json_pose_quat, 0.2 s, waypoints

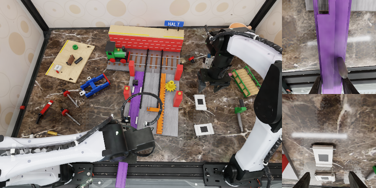R 320 -253 73, -25 4 -97, 1 -100 -4, 61. L 67 84 54, -2 2 -100, -9 -100 -2, 33. Camera -3 5 702, 43 3 -90, 1 -100 -3
{"right": {"position": [0.320, -0.253, 0.073], "rotation": [0.021, -0.992, -0.006, 0.125], "gripper": 0.061}, "left": {"position": [0.067, 0.084, 0.054], "rotation": [0.011, -0.999, 0.046, 0.009], "gripper": 0.033}}

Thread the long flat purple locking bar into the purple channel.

{"right": {"position": [0.319, -0.249, 0.075], "rotation": [0.003, -0.991, 0.009, 0.134], "gripper": 0.062}, "left": {"position": [0.064, 0.079, 0.053], "rotation": [0.003, -0.998, 0.054, 0.017], "gripper": 0.000}}
